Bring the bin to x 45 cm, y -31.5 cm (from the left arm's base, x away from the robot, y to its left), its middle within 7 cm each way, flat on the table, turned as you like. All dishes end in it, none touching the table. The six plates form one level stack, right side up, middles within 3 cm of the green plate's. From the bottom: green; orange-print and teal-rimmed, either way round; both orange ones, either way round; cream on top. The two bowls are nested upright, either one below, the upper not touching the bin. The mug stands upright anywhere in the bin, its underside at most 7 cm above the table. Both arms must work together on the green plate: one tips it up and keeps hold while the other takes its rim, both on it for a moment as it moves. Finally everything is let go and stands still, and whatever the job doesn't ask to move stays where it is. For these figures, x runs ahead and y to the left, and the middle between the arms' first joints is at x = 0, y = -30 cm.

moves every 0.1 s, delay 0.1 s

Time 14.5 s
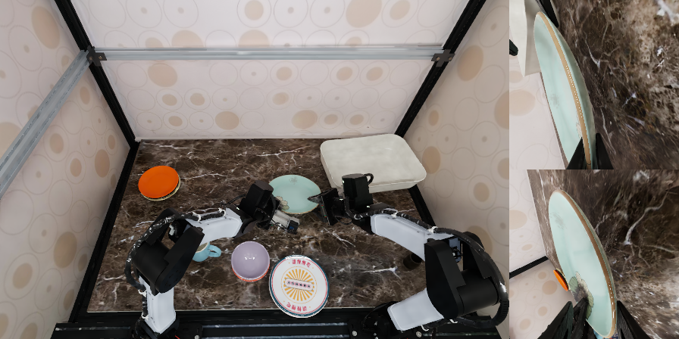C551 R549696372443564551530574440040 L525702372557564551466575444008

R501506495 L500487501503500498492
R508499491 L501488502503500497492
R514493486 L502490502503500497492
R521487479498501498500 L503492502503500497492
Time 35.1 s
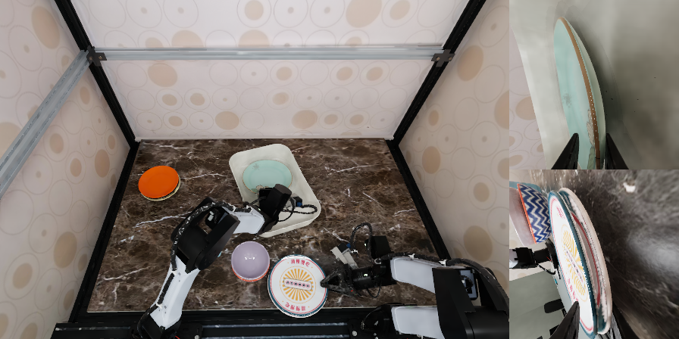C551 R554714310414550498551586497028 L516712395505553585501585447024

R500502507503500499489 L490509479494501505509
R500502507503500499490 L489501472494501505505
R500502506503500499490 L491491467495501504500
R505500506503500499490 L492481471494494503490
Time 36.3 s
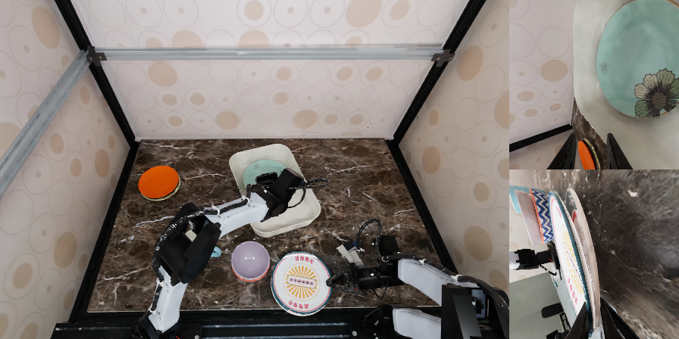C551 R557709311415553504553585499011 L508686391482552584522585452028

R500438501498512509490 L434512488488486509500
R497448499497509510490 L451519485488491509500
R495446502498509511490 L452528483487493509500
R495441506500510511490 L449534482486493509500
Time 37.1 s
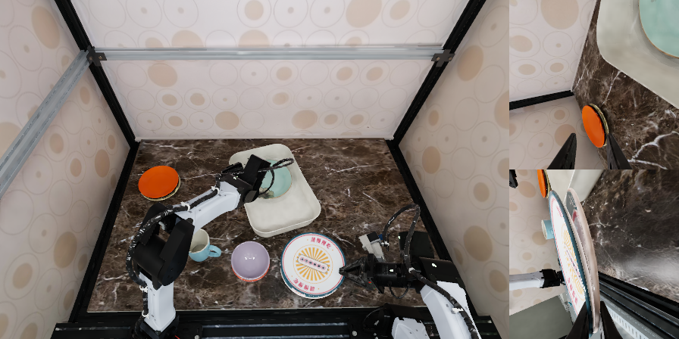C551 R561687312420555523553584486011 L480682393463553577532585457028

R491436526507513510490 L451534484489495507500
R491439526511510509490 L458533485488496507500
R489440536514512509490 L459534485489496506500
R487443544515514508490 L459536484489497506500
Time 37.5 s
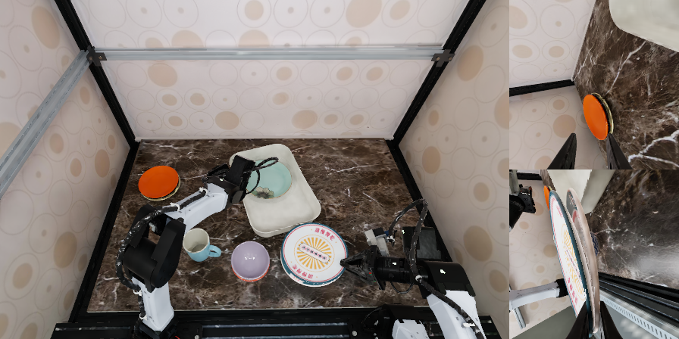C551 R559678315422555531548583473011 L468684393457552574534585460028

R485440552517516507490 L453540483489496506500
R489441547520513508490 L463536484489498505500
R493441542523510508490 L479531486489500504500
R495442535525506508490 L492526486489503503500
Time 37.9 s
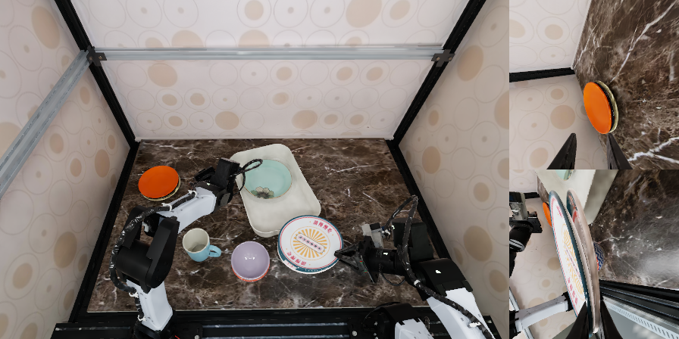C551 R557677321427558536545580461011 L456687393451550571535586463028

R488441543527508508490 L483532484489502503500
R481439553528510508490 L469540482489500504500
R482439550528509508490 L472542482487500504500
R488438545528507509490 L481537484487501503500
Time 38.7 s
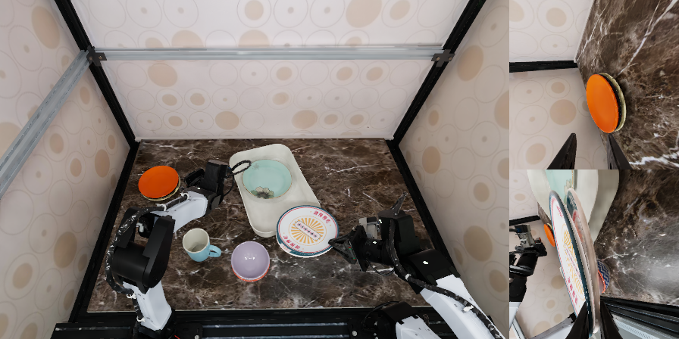C551 R554679329434562543543578453011 L448689393448547571535588467028

R486435539529505510490 L488535484488502502500
R490437534528503510490 L493525489490502502500
R484439544528507509490 L485529490492501501500
R483440542528506509490 L484530489491501502500
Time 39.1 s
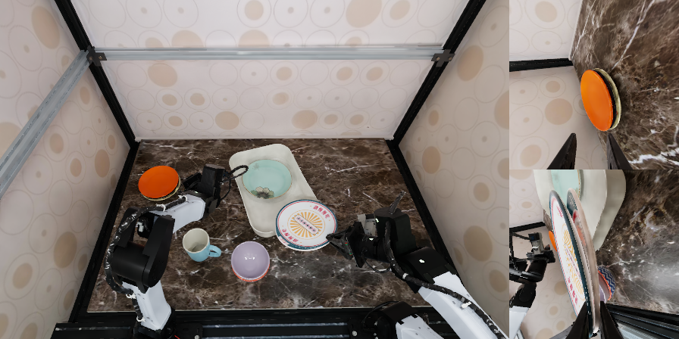C551 R553678333437561548541579454011 L445693391448549570534587464028

R485439539528505510490 L486530488490501502500
R490435534528504511490 L494525490490502502500
R491433532529503511490 L499524490491502501500
R484437543529508511490 L487533489491501501500
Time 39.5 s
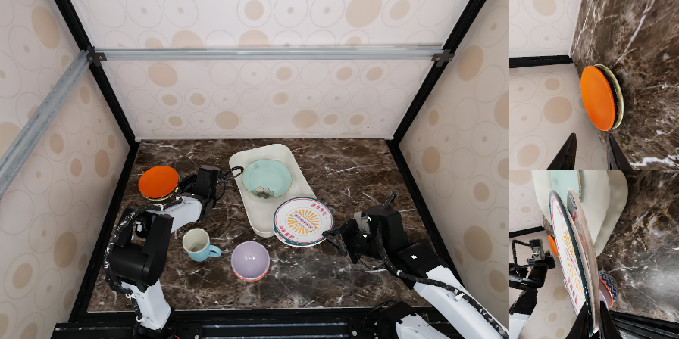C551 R551679336439562549541578453011 L442694391447549569534587465028

R484437542528507511490 L486533489491501501500
R485439539527506511490 L488530489491501502500
R483441546526509512490 L483531493493500502500
R484442542526508511490 L488529494494501501500
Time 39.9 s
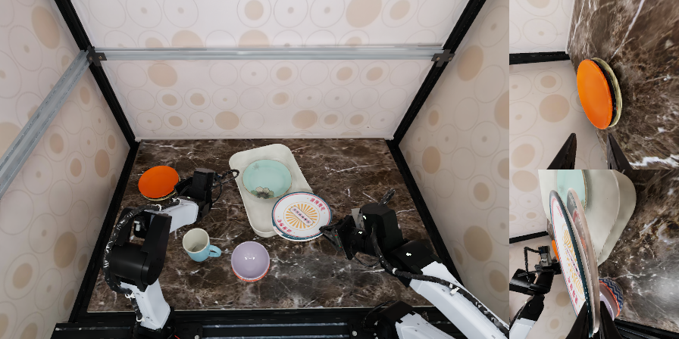C551 R550679340441561554540579454011 L438697390447549569534587464028

R483442541525507511490 L487531492493500501500
R481443547526511512490 L485532493493501501500
R483441544526510512490 L490528494493501501500
R484440540526508513490 L492527493493501501500
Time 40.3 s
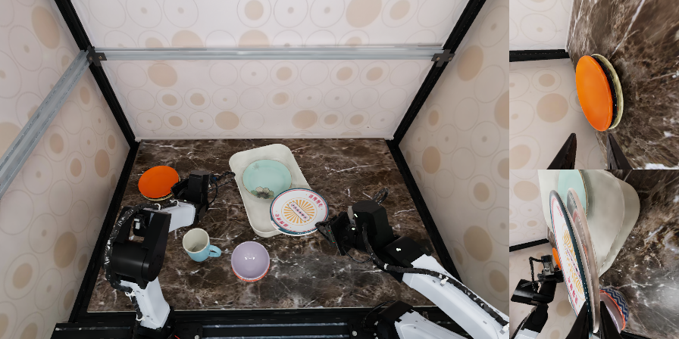C551 R548680343445561557539579452011 L435699390446548569534587465028

R489436534526506513490 L497524493492502501500
R490434531526505513490 L499523492493502501500
R482439542526509513490 L491529492493501501500
R482441540526508513490 L490530491492501501500
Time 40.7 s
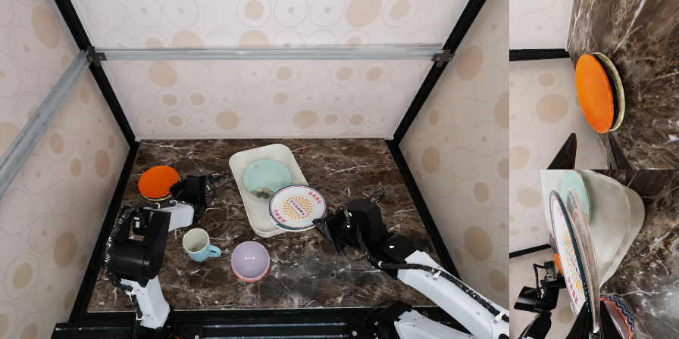C551 R546681347448561560537580452011 L433701390446548569534588466028

R476447549525511513490 L484532493493501501500
R481449544524511513490 L488523496495501500500
R477454551523515512490 L492517497497501500500
R474456555524517513490 L497514497497501500500
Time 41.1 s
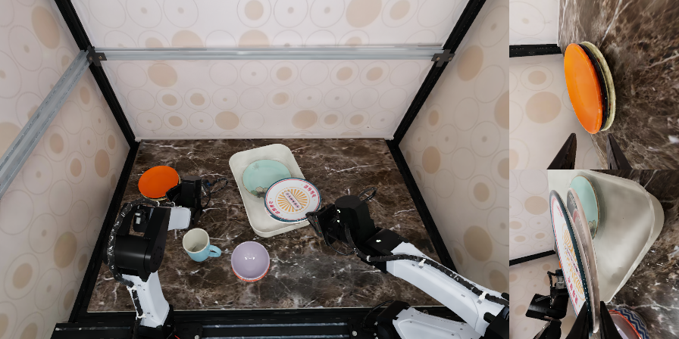C551 R542682353452559565535581453011 L429706389445550567533587463028

R471457561525520513490 L500513496497501500500
R478451551525516514490 L500514495496501500500
R486445543525514515490 L500515494495501500500
R485445545525516515490 L500515494494501500500
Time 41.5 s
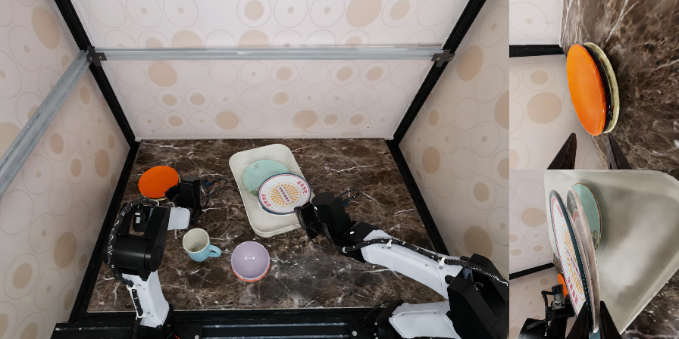C551 R535688361460559570533580451011 L429706390445548568533587465028

R478451552525519515490 L500513495495501500500
R471461557524521514490 L499509496496500500500
R477461548522518514490 L499506496
R481462547522520514490 L499503497
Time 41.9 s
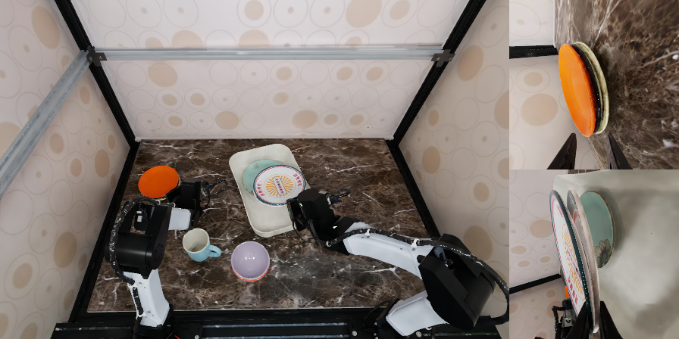C551 R529690371468555577528583452011 L429709389446551567533586462028

R482460547523522514490 L499502498
R480461550524523514490
R482462545523521514490
R491458534521517514490
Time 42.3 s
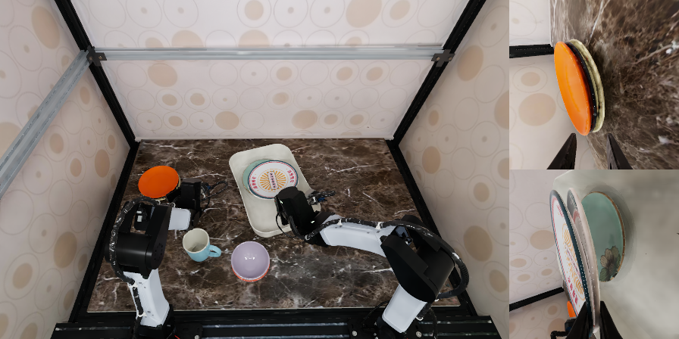C551 R522695379477552582523585452011 L429710388446552566533585460028

R495458530520517513490
R496459528520516512490
R494461529520516512490
R494464526518515511490
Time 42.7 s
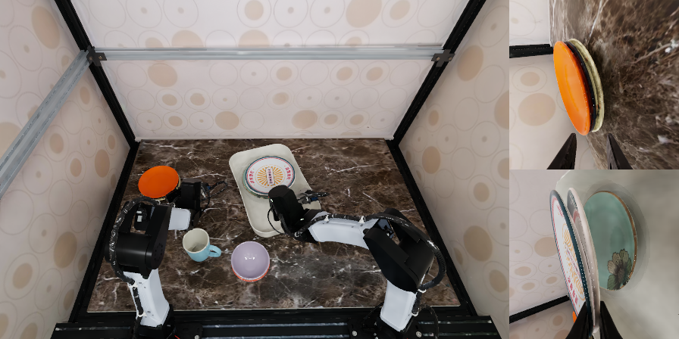C551 R519696384482549585518587454011 L429710388446552566533585460028

R496464523518514511490
R497463522517513510490
R499463521517513510490
R499464521517513510490
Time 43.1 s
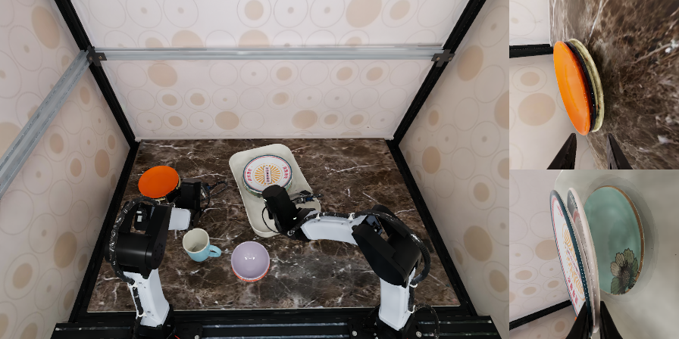C551 R516698387485548587515588454011 L429710388446552566533585460028

R499464520517513510490
R501464518517512509490
R502462516517511509490
R503460516517511509490
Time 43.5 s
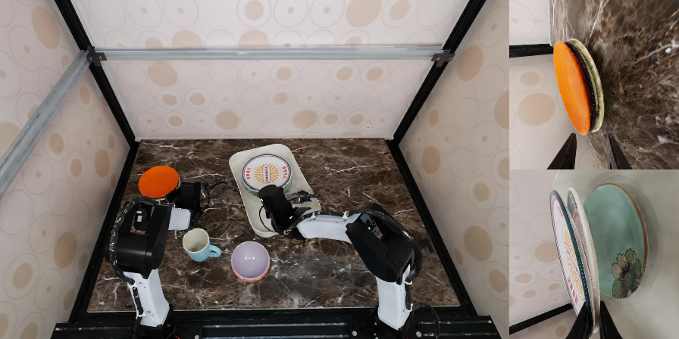C551 R515699388487547587514588454011 L429710388446552566533585460028

R503459516517511509490
R503459516517511509490
R503460515516510509490
R503462514515509509490
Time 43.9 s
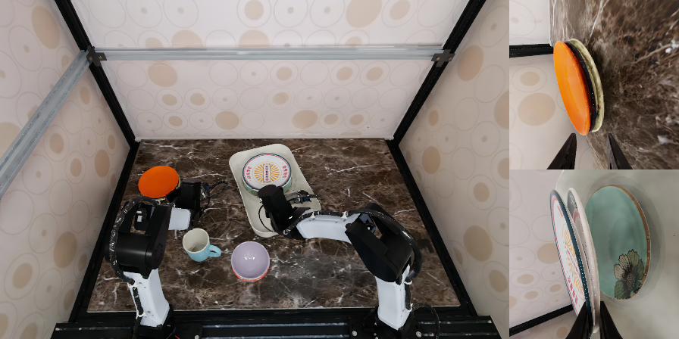C551 R515698388488546588513589455011 L429710388446552566533585460028

R503467512514508508490
R503472510512507507490
R502478508509505506490
R500483505506503505490
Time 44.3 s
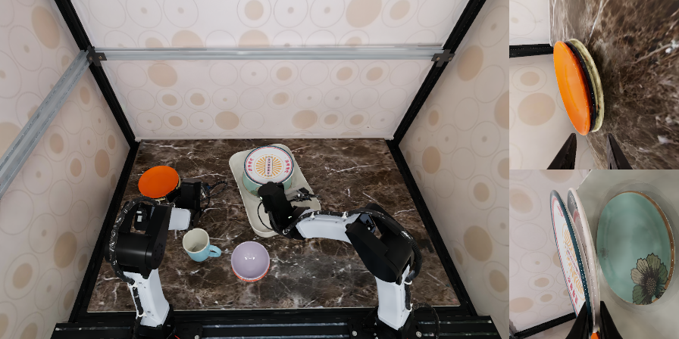C551 R516692391492537592507593463011 L429710388446552566533585460028

R498489503504501504490
R498493501502500502490
R498497500
R498499499
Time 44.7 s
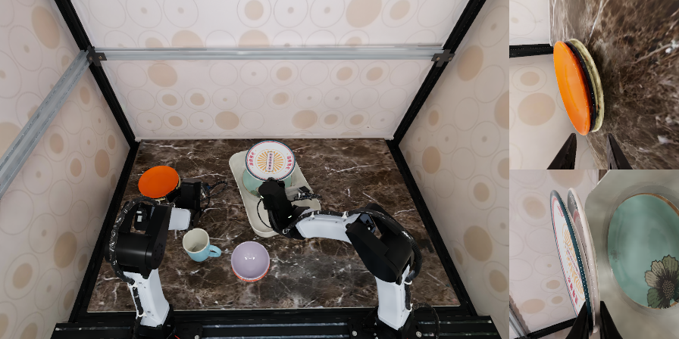C551 R516689392493533594503595467011 L429710388446552566533585460028

R498499499
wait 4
R499513500 L496501504
R498527500 L493502507
R497538500 L491504511
R498549498 L491503513
R501546496497499498490 L496502511
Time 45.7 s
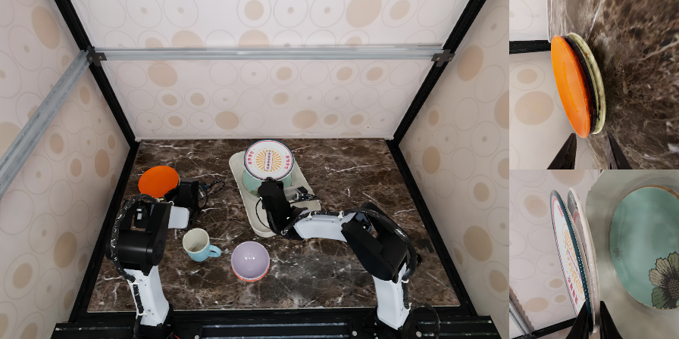C551 R514691394492530595501595470011 L426711389444552564534585460028

R504541494496499497490 L497501511501504500500
R504535495495499498490 L496502512501504500500
R503532496494499499490 L498501511501504500500
R504535496492499498490 L500500509501503500500
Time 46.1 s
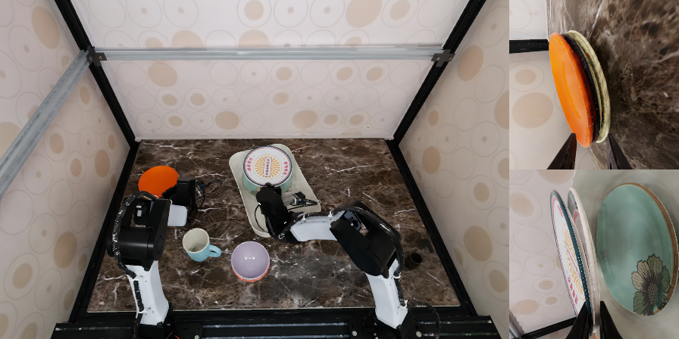C551 R514698393493532595502595468011 L423712391444552564534585461028

R504535496491499498490 L503498507501503500500
R504534496490498497490 L504498506501503500500
R504534496489498496490 L504499505500503500500
R504533496489498496490 L504499505500503500500
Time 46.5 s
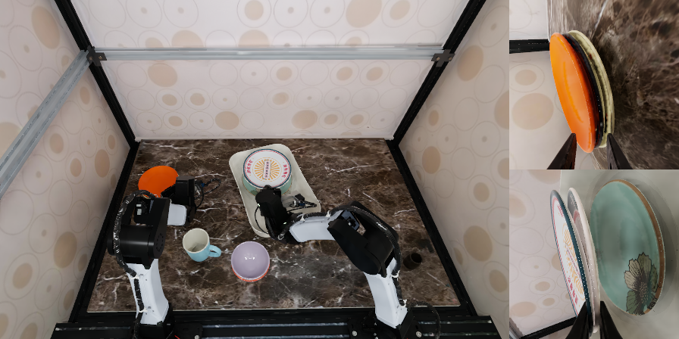C551 R514701393492535593500594465011 L423712392444551565534586461028

R504532496489499496490 L504499504
R504532497489499496490 L503499503
R505530498490499495490 L502500501
R506529498490499495490
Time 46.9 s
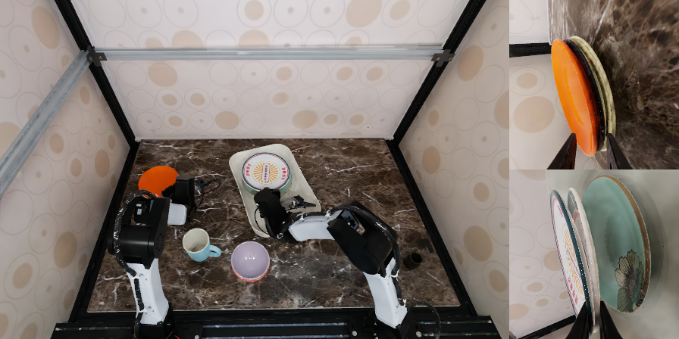C551 R513704392491539591500592460011 L423712393445551566533586460028

R507527498491500495490
R508525498492500496490
R508524498493500496490
R508523498494500496490
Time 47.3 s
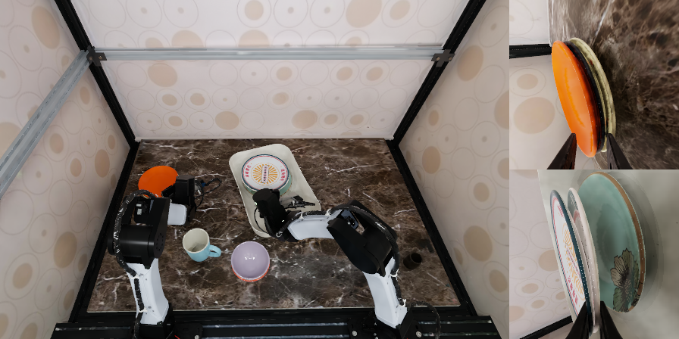C551 R513705392490542590501591458011 L423712393446551566533586460028

R508523498494500495490
R507521497495500496490
R506516497496500497490
R504509497498500498490
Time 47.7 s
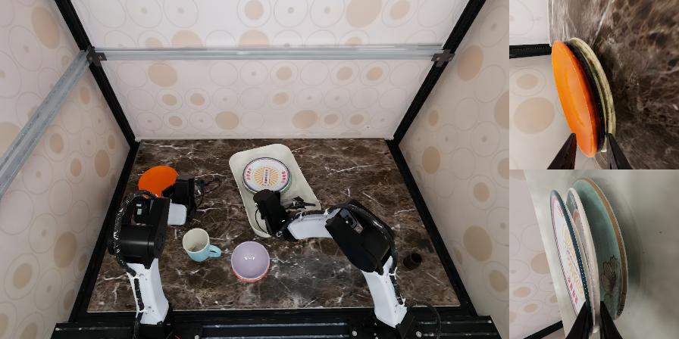C551 R514709392491545589502589455011 L423712393446551566533586460028

R504509497497500497490
R504509497497500497490
R504509497497500497490
R504509497498500498490
R503509497498500498490
R503509497498500498490
R503509497498500498490
R503509497498500498490
R503508498498500498490
R503508497498500498490
R503508498498500498490
R503508498498500498490
R503507498
R503507498
R503507498
R503507498
R503506498
R502505498
R502503498
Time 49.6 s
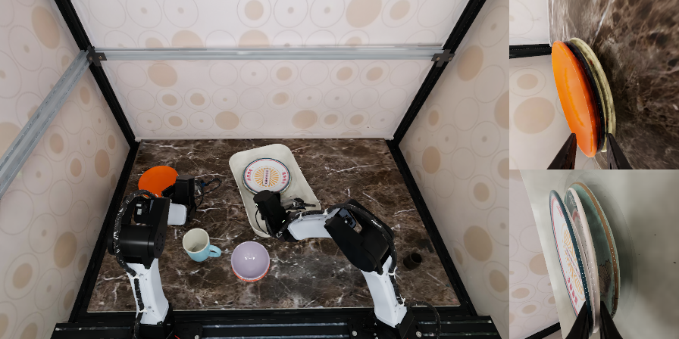C551 R514710392492545589503589455011 L423712393446551566533586460028

R501502499
R501502499
R500501500499499499514 L498501502
R500500502499499499514 L497502504
R501502501494498497526 L496503505
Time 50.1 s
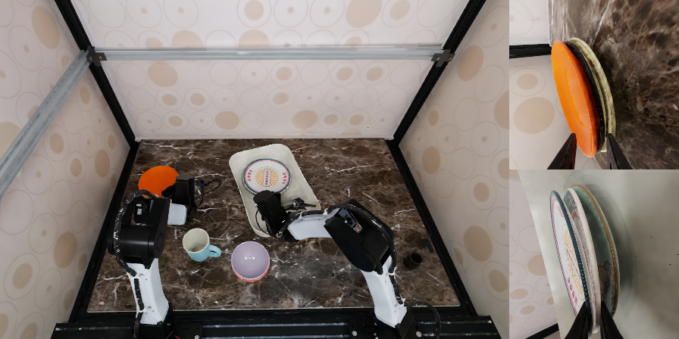C551 R515710392493546588503589454017 L423712393446552566533586460028

R498502499489496496516 L495502507
R499506496483495495509 L495503506
R499511491479493495500 L496503504
R500512489477493495500 L498503503
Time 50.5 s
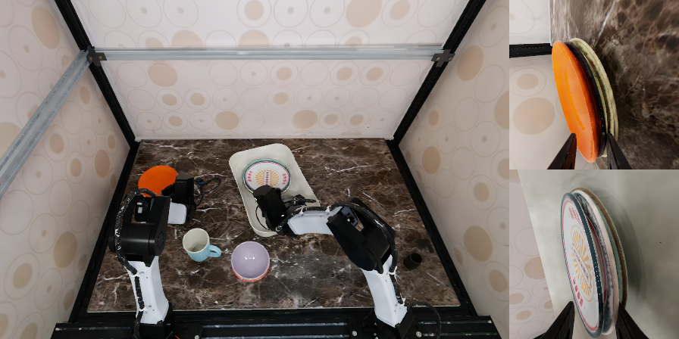C551 R515709394493551586505586449038 L423713395445551566533586462028

R500512488475492495500 L498503502
R500512486475492495500 L498503502498501500472
R501512485475492495500 L499504501498501500472
R500511484475493495500 L499500501500501500487
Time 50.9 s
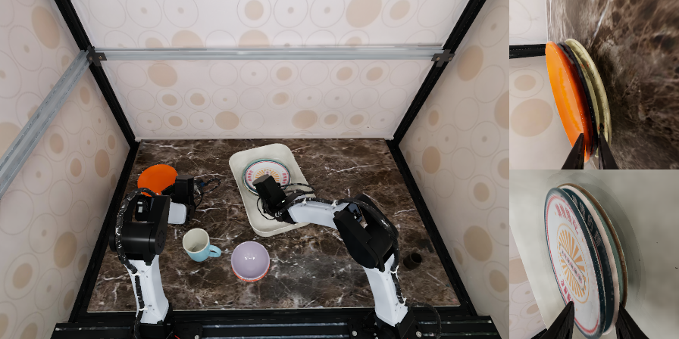C551 R515710394491566575509575435038 L422714395446551566533586461013

R499511485475493495500 L500500500500501500488
R498510486476494496500 L500501499500501500488
R497505488478494497500 L501501499
R496502488480494498500 L501497499
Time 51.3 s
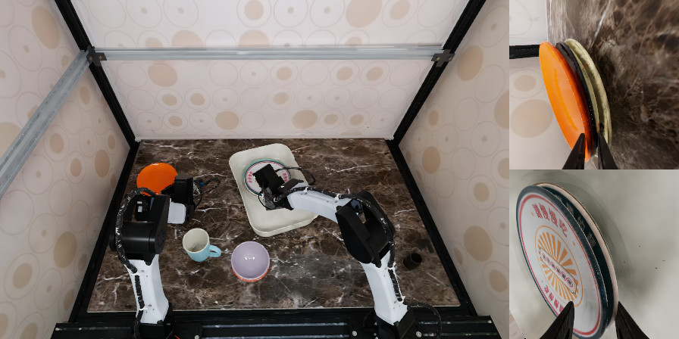C551 R516712393492580559515559421038 L422714395446551566533586460013

R494500489481494498500 L501493499
R493498491486495499500 L501483499
R491495493489495500500 L501473499
R491491492494496502500 L507463499
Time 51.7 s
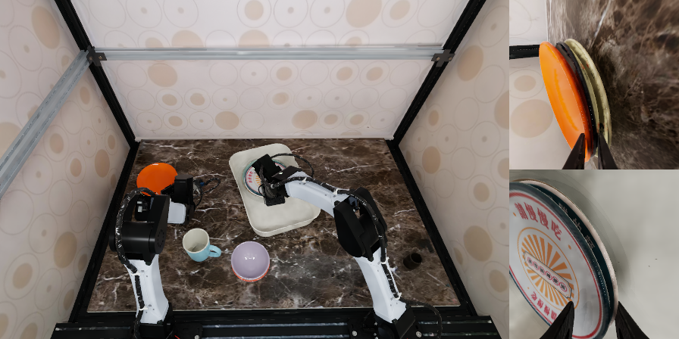C551 R516712393493588547517547414038 L422714395446552566533586460013

R491488490497497502500 L512454499501502500490
R492486487499497502500 L521445501503503500490
R493483484499497502500 L527437504506504500490
R494481483499498502500 L529435509510503500490
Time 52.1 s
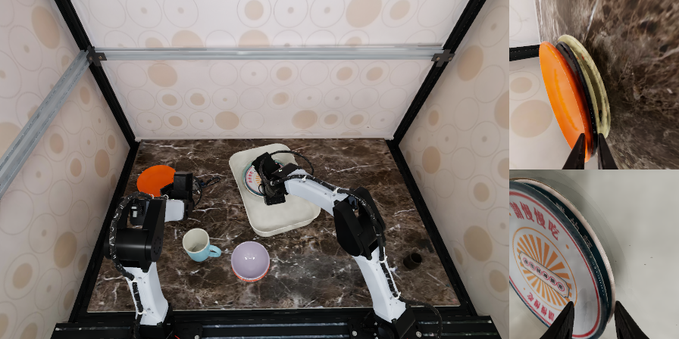C551 R517712393493590543518543412038 L424711392448559561532580450013

R492469483500498503500 L535428512514503500490
R489456484502497504500 L538423512516502499490
R489459486502497504507 L528431510516500500490
R491455477501493503507 L527432509516499500490
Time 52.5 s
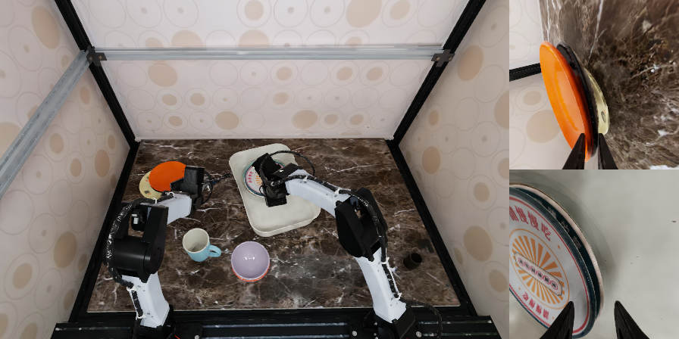C551 R518711390494591541519542411040 L436703392454562564528578444012

R493454468500489502500 L526435508516498500490
R494455463500487501500 L525437507515498500490
R496458455499484500500 L530436507516499500490
R498464451498482500500 L531436507517499500490
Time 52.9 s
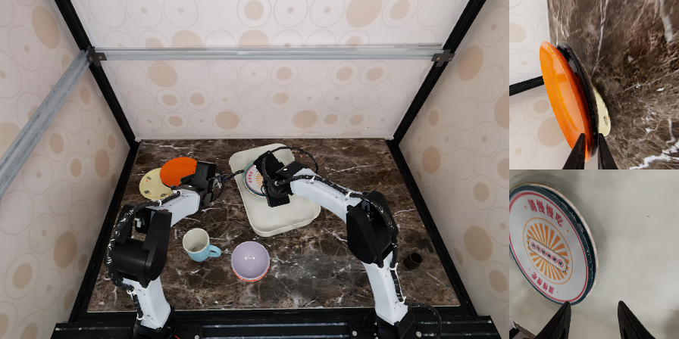C551 R518702384492591541525542413044 L446699393459563565525577441012

R500470447497481499500 L531435507517498499490
R498476460497485500500 L520439507517496499490
R497479460498484500500 L520441507517496499490
R499482456497483500500 L522444505517496499490
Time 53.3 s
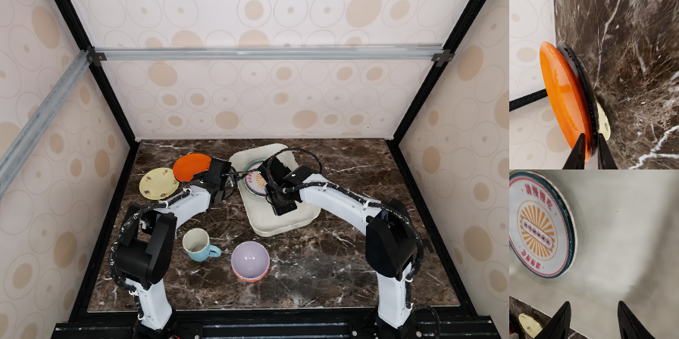C551 R520695372489592538537539416044 L457694393463564568522577440012

R503484446496481500500 L528445505516498500490
R498481459498485502500 L522448506516497499490
R498482460498484503500 L524451507516498499490
R499486457498483502500 L524456507515497499490
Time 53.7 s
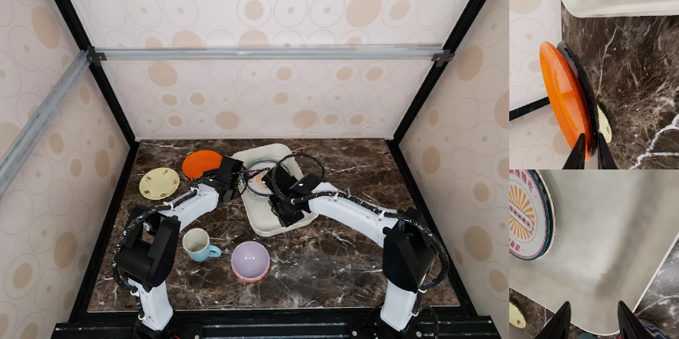C551 R522694361487593534549536420044 L466690393467563571520578440012

R503491447496481501500 L529458506514498499490
R498488459498485502500 L524461507514498499490
R498489460498484503500 L526465507513499499490
R501493458498483503500 L526467507513499499490
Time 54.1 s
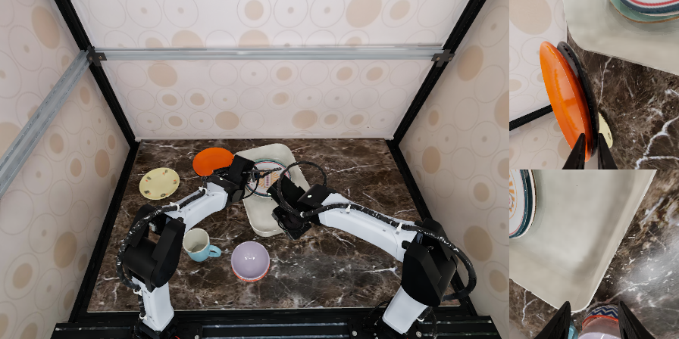C551 R525693350484594530559533427044 L475688392471562573517578440012

R504497448496481502500 L532467508513499499490
R499493461498485503500 L525466507513498498490
R498493462498485504500 L527466507513499498490
R501498458497484504500 L527466507513499498490
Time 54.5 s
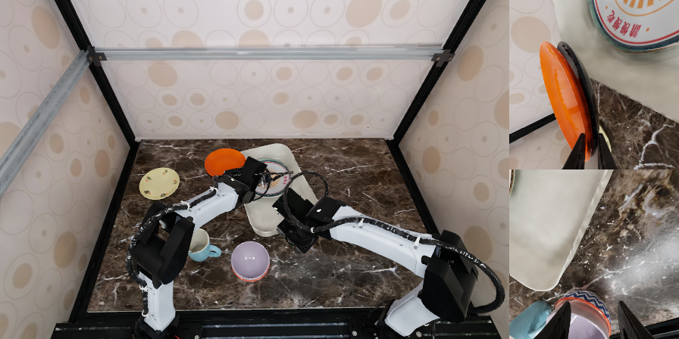C551 R528694339481595525569531435044 L484689392475563574514578439012

R505502449496482503500 L533468508513500497490
R500497461498486504500 L526468507513499497490
R498497466499487505500 L530470505513500497490
R499500466498487505500 L534471506513501497490
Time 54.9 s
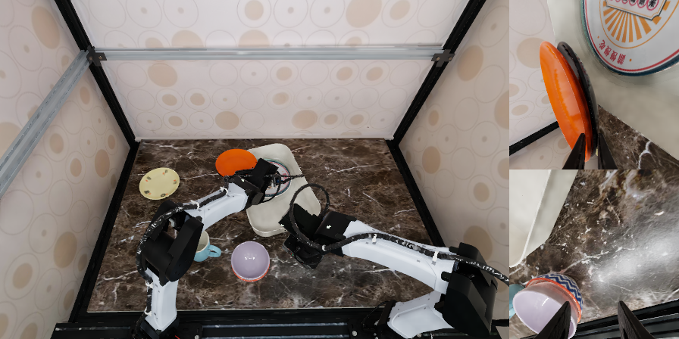C551 R531696328479596520576529442044 L492690392478563575511578438012

R501503465497487504500 L535471507513502496490
R498498474498490505500 L538472506513503496490
R494494485499493505500 L535471506513502495490
R493494490499495505500 L533469509514502495490
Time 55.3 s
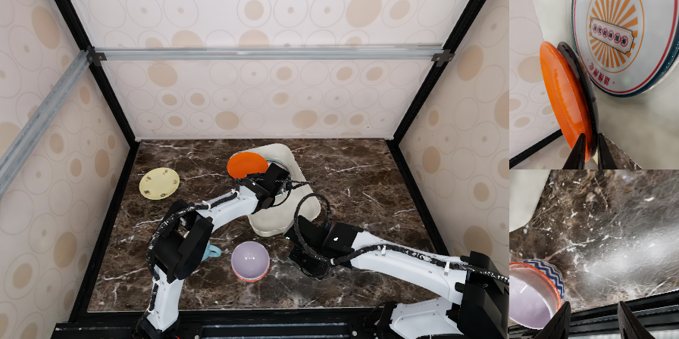C551 R533697320477596517581529449044 L502693391483564575505577436012

R493494491499496504500 L531468510514501494490
R493494491499496504500 L524466510514500494490
R494494491499496504500 L522465510514500494490
R495495493499497503500 L520464510514500493490
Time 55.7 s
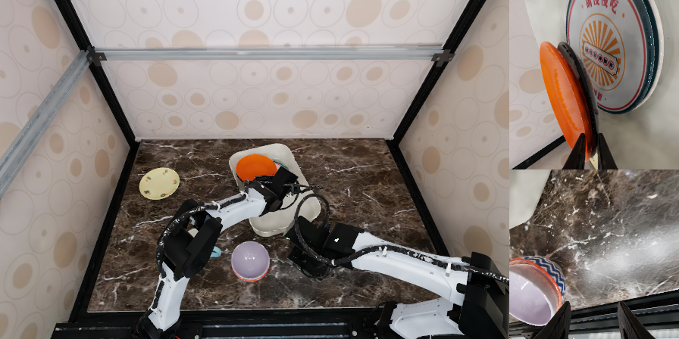C551 R532697320475596516581530450044 L508695391486564576502577436012

R497497495 L521463510514500493490
R499499497 L522464509513500493490
L522464509513500493490
L522464509513500493490
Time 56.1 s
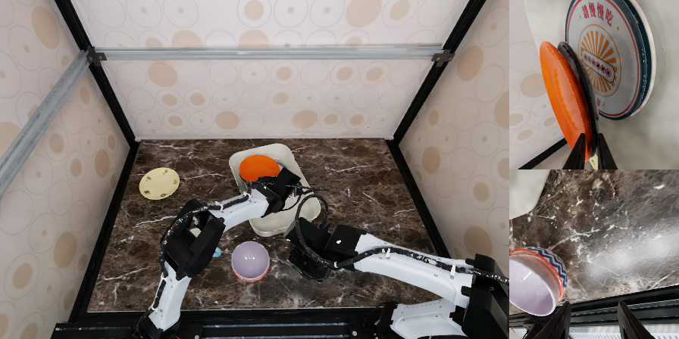C551 R531696318472595515582532452044 L511696391488564576501577436012

L521465508513500493490
L518464509513499493490
L515463509513498493490
L513462510513498493490
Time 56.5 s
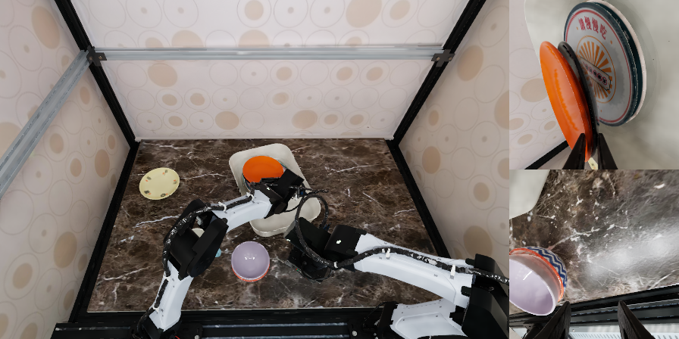C551 R531696318472595515582532452044 L513697390489564576500577436012

L512461510513498493490
L512462510513498493490
L512462510513498493490
L510463509513498494490
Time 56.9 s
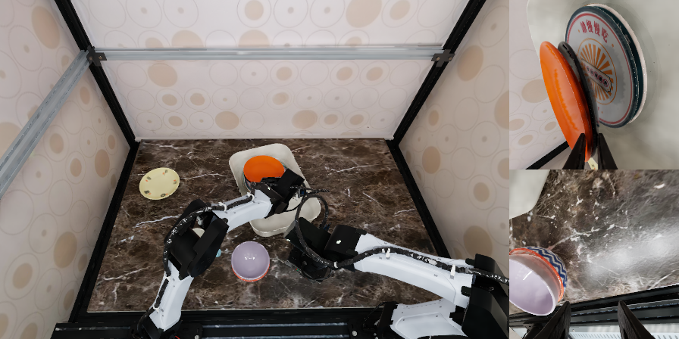C551 R531696318472595515582532452044 L514696391490563577501577437012

L506469507511497495490
L500476505508497497490
L497481504505497498490
L496485502504498499490
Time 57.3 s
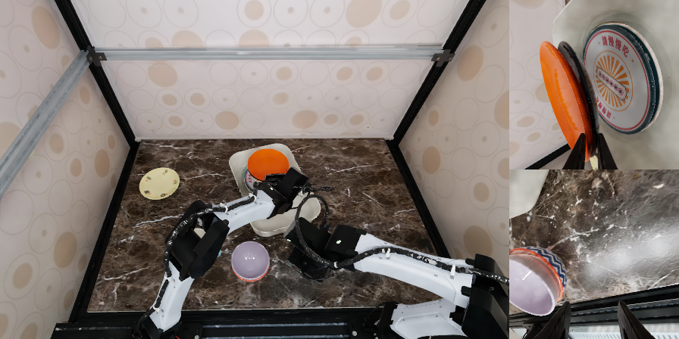C551 R531696318472595515582531452044 L517692392491557581504582443012

L497487501
L498490500
L498494500
hold
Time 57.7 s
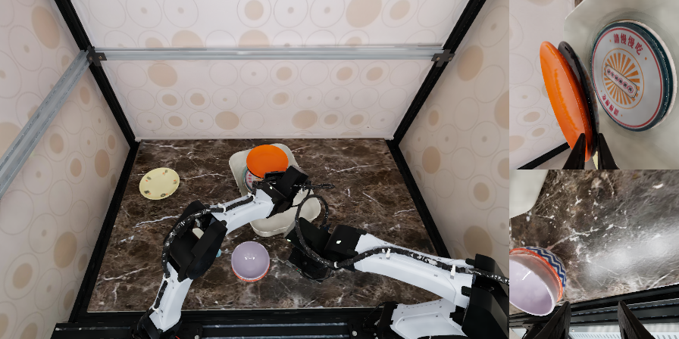C551 R531696318472595515582531452044 L517688393491555583506584446012

L499504500
L500506499
L500506499
L500506499
L500506499
L500506499
L500506499
L500505499
L500505499
L500505499
L500505499
L501520499498501500490
L501535500498502500490
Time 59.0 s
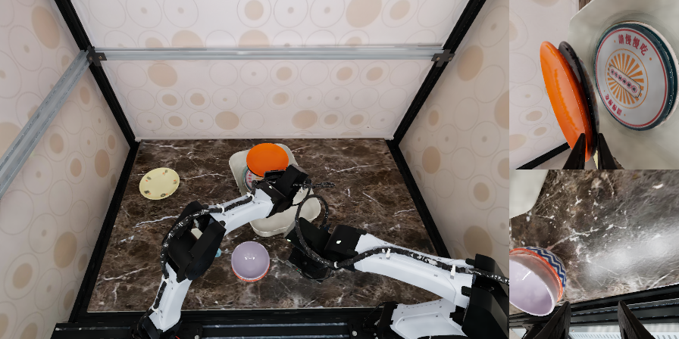C551 R531696318472595515582531452044 L517687393491554584506584446012

L502549500498503500490
L505557501498504501490
L506546503499504500490
L506538503499503500490
